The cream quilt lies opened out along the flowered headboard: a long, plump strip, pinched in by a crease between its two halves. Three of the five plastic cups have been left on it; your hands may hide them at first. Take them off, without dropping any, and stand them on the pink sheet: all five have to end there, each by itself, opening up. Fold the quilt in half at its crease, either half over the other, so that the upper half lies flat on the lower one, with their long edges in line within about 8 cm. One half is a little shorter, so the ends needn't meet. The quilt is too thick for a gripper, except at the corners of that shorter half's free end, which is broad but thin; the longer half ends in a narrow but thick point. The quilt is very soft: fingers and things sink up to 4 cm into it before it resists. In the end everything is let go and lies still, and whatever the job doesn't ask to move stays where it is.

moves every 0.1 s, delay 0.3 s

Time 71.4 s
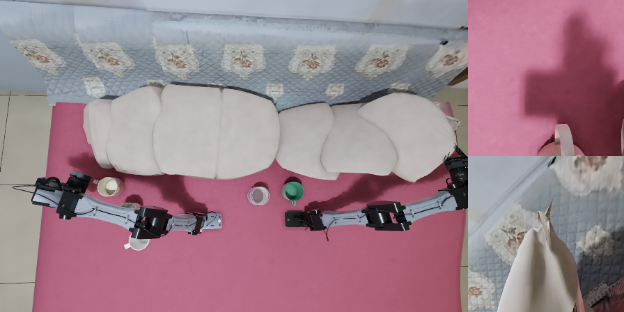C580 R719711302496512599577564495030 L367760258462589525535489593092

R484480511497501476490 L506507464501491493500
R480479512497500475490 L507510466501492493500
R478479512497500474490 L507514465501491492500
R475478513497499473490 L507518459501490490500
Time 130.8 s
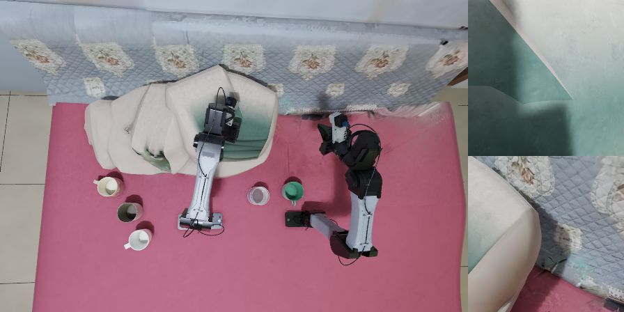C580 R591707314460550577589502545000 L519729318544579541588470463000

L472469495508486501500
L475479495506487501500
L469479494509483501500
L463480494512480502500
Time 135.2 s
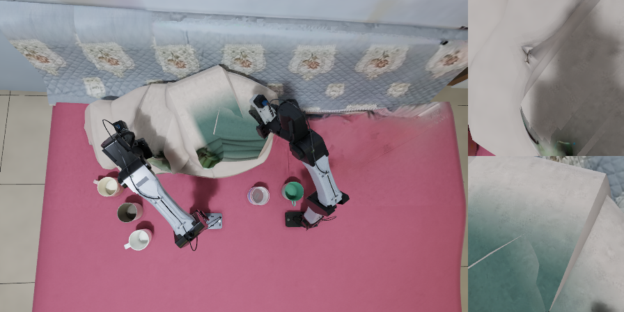C580 R530708324436556553564500577000 L430729297475584548590502543000

R496504500 L499503499
R498503501 L499502499
R499503501
hold
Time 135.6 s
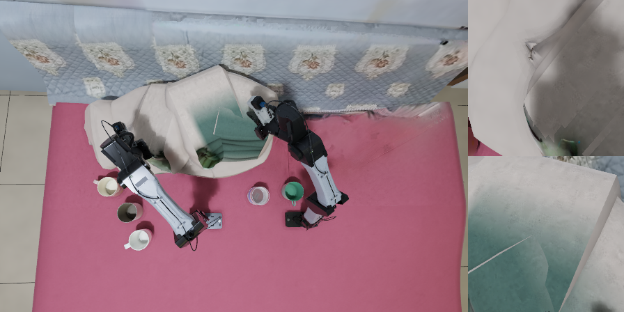C580 R528709323435556551562501578000 L430730297475585547590502544000

hold
hold
R510513499497502497500 L507497504502494496500
R520525498495504494500 L514494507504489491500
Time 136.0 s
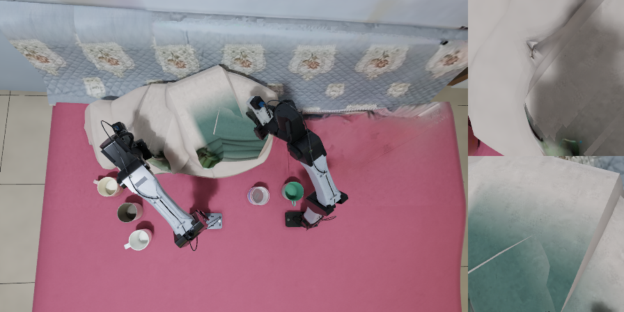C580 R528709323435556551562501579000 L429731296475585547590502544000

R523519496496505494500 L514493507504488491500
R529509494499507495500 L517488510506486490500
R534505492500509495500 L519483512507484490500
R532501494501509496500 L517483510507486491500
R530508498499511495500 L518485511506485490500
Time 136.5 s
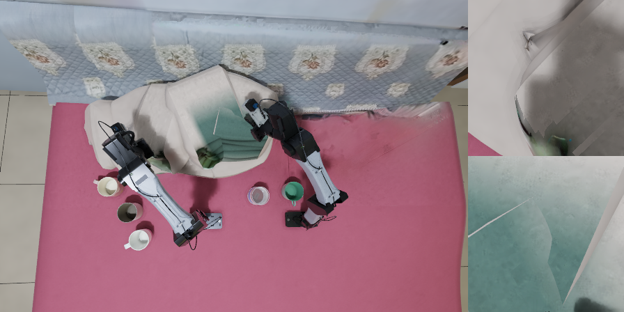C580 R529723322440567544562504578000 L432732297478587544584494554000

R527517500497513493500 L520486510506483489500
R525515500497513494500 L517487511506486491500
R523517503497512494500 L519487511505484490500
R523521503497512493500 L522487511505481488500
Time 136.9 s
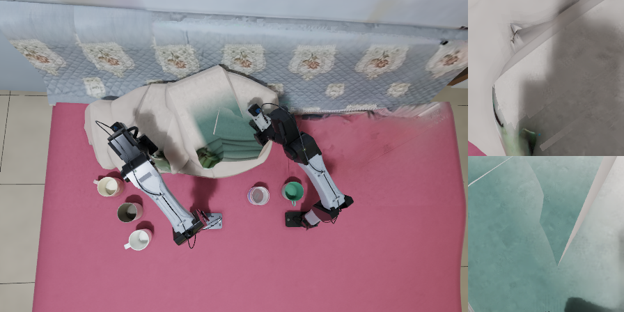C580 R535731319447573544566503575000 L438730300481588544573483566000

R522529505496511491500 L527488515505479486500
R523538506495510489500 L528489515504477486500
R524542507494510488500 L527491515503477486500
R524545507493509487500 L523493513503478488500
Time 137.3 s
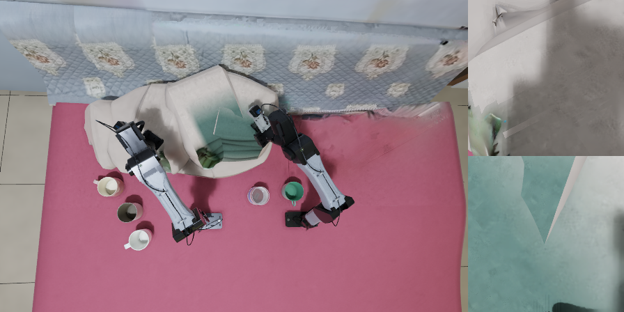C580 R536733319450574545570504571000 L444728303485589543559473576000

R524547507492509486500 L519493511502480490500
R523546507491509486500 L517493508502483492500
R523545507491509486500 L514493507502487495500
R523545507491509486500 L512493505502489496500
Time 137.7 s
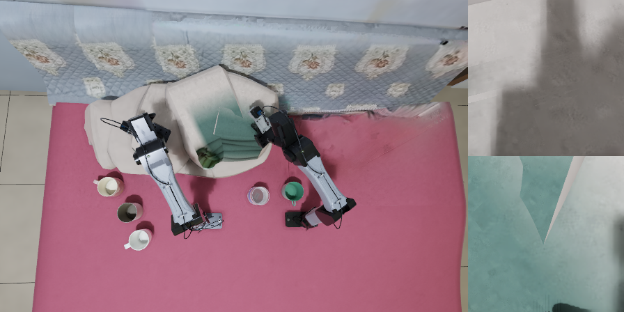C580 R536734319449572547570503571000 L452729307489591540538467586000

R523545507491509486500 L511493505502491497500
R523545507491509486500 L511493505502492497500
R523545507491509486500 L511493505501493497500
R523545507491509486500 L511493505501494498500
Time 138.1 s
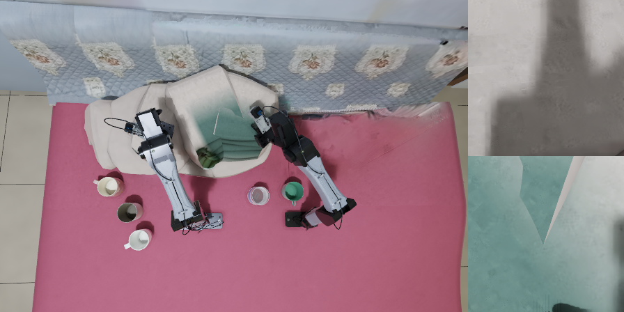C580 R536734319449572547570503571000 L455729309490592539525465590000

R523545507491509486500 L508493504502496499500
R523545507491509486500 L506493502502497500500
R523545507491509486500 L503493501
R523545507491509486500 L504492501
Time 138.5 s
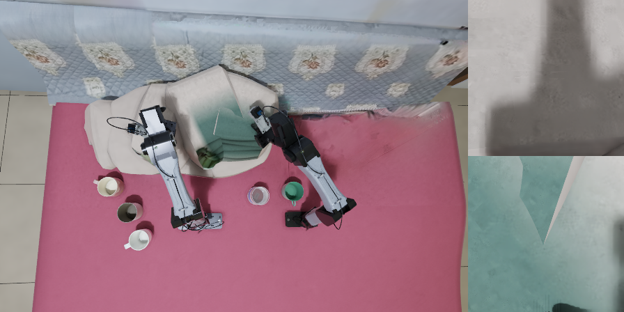C580 R536734319449572547570503571000 L458729311491592537518465592000

R523545507491509486500 L504492501
R523545507491509486500 L504492501
R523545507491509486500 L503494501
R523545507491509486500 L501497500
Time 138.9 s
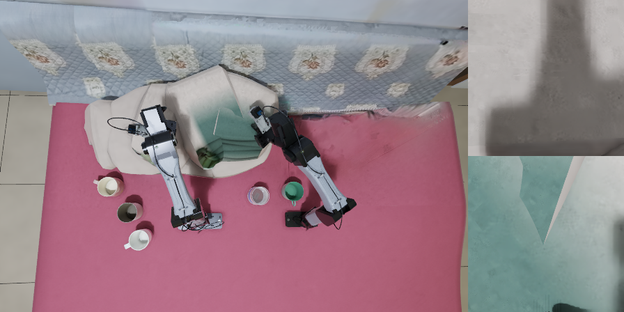C580 R536734319449572547570503571000 L458729311490592537516465592000

R523545507491509486500
R523545507491509486500
R523545507491509486500
R523545507491509486500 L490497496505495496540
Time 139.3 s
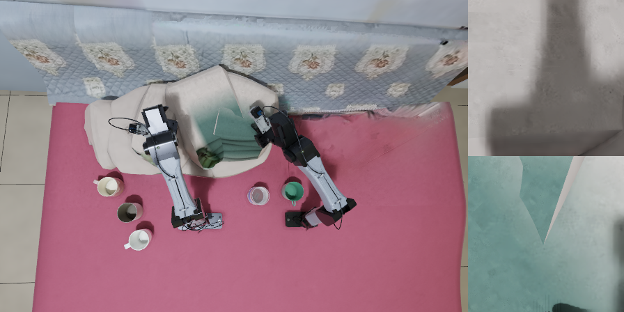C580 R536734319449572547570503571000 L459727311489592538517464592000

R523545507491509486500 L479495491509489492540
R523545507491509486500 L471494486513485489540
R523545507491509486500 L470492479516483487540
R523545507491509486500 L472493476519487486540
R523545507491509486500 L474496474521490485523
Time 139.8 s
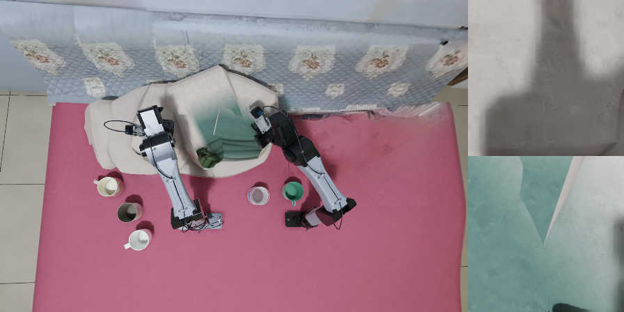C580 R536734319449572547570503571000 L452728310489590542507458591050

R523545507491509486500 L487499482516496488508
R523545507491509486500 L491505483517501490500
R523545507491509486500 L488509482521504492500
R523545507491509486500 L491507482517504494500
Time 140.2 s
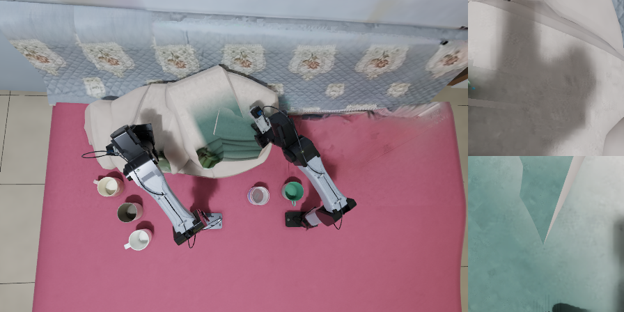C580 R536734319449572547570503571000 L439727302488582556486443581092

R523545507491509486500 L495510482519508496500
R523545507491509486500 L494513483523510498500
R523545507491509486500 L498512483519509498500
R523545507491509486500 L501516486519510497500
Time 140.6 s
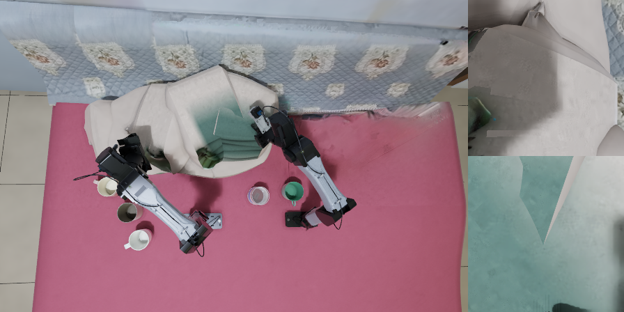C580 R536734319449572547570503571000 L432731298491571570481430569092

R523545507491509486500 L500518487523510498500
R523545507491509486500 L501517486520508498500
R523545507491509486500 L506520488519509495500
R523545507491509486500 L507517491519509496500
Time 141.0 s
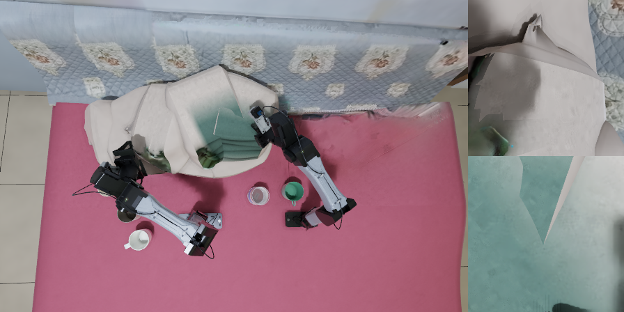C580 R536734319449572547570503571000 L426738292494557582482418555092

R523545507491509486500 L507518490518508495500
R523545507491509486500 L508514492515507495500
R523545507491509486500 L509513493514507495500
R523545507491509486500 L508513493512506495500
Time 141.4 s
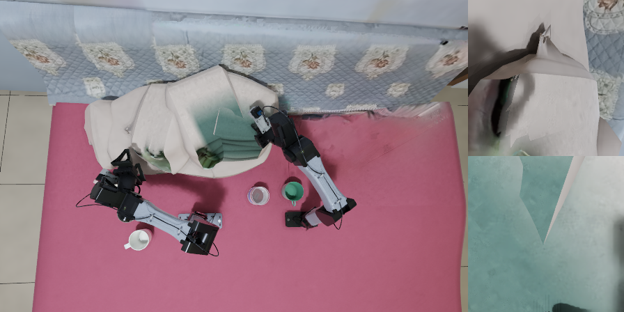C580 R536734319449572547570503571000 L424747288499543590480412542092

R523545507491509486500 L508513493510505494500
R523545507491509486500 L508511493509505495500
R523545507491509486500 L507509494508504496500
R523545507491509486500 L507509494508504497500
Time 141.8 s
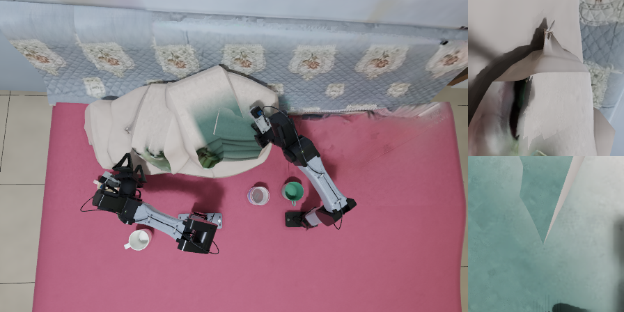C580 R536734319449572547570503571000 L424751287503534594478409534092

R523545507491509486500 L507510494508503497500
R523545508491509486500 L506510493507503496500
R523545507491509486500 L507507494506503495500
R523545507491509486500 L506504495505503496500
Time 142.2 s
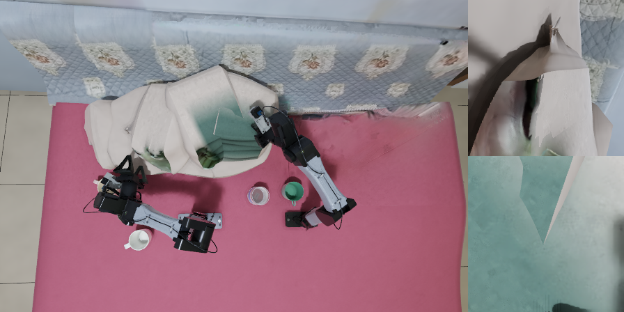C580 R536734319449572547570503571000 L425753286505529595477407530092

R523545507491509486500 L507503496504502498500
R523545507491509486500 L506503496504502498500
R523545507491509486500 L506503496504502498500
R523545507491509486500 L506502496504502498500
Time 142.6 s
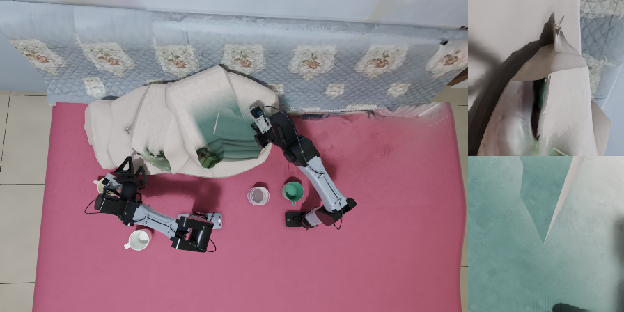C580 R536734319449572547570503571000 L425754285506527596475407528092

R523545507491509486500 L505501497503501499500
R523545507491509486500 L503500498
R523545507491509486500 L502499499
R523545507491509486500 L501498499
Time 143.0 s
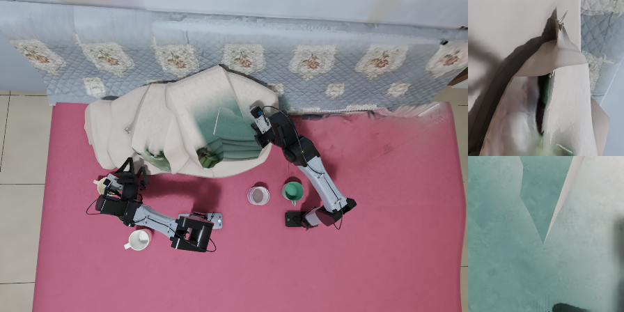C580 R536734319449572547570503571000 L426755285508525597474407526092

R523545507491509486500
R523545507491509486500
R523545507491509486500
R523544507491509486500 L501502499504501504500
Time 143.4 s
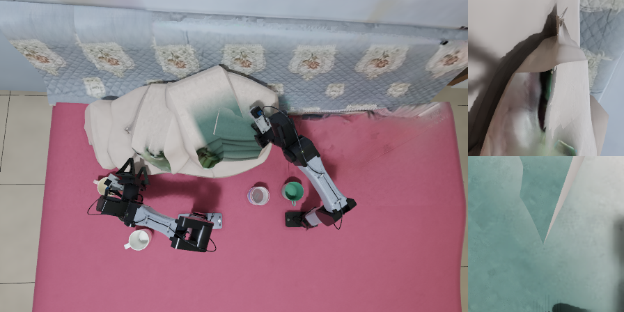C580 R536734319449572547570503571000 L426755284508524597473407525092

R523545507491509486500 L502506499508502506500
R523545507491509486500 L504508500509502504500
R523545507491509486500 L506508502509503499500
R523545507491509486500 L506506505507504496500
R523545507491509486500 L506507508506504492500
